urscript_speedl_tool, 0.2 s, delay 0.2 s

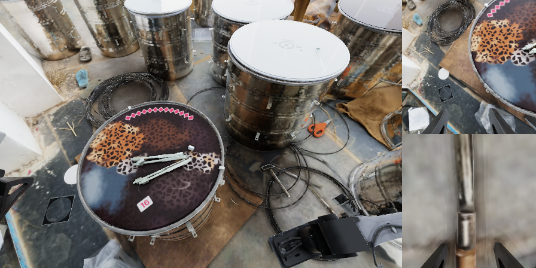R 606 907 133, -13 95 29, 91 0 41, 58. L -356 307 115, -4 75 66, 95 24 -22, 51. Camera 922, -2 83 56, 100 3 0

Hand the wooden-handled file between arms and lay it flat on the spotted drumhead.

speedl(in_tool([0.002, 0.001, 0.001, 0.00, 0.00, 0.00]), a=5) # right
rq_move(94) # right
speedl(in_tool([0.000, 0.000, 0.000, 0.00, 0.00, 0.00]), a=5) # left
rq_move(117) # left
